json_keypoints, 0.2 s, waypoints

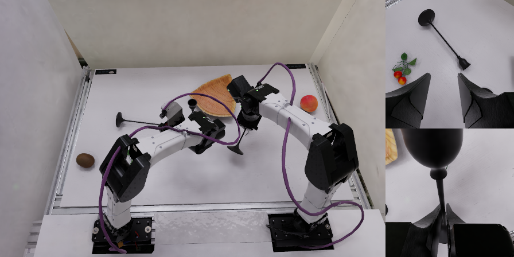R 349 -152 120, 36 -24 -90, -53 -85 1, 6. L 320 150 176, 67 68 -30, 72 -69 2, 44. Camera -97 42 888, 50 2 -87, -1 -100 -2
{"right": {"points": [306.6, -123.5, 228.3, 356.4, -140.8, 119.7, 342.3, -163.1, 120.0]}, "left": {"points": [240.1, 68.3, 212.6, 343.1, 127.7, 176.7, 296.7, 172.5, 175.6]}}

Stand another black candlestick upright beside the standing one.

{"right": {"points": [302.4, -97.0, 227.7, 370.5, -127.7, 133.3, 359.5, -144.4, 132.9]}, "left": {"points": [243.5, 108.6, 224.4, 336.1, 177.8, 178.7, 283.3, 215.7, 175.4]}}
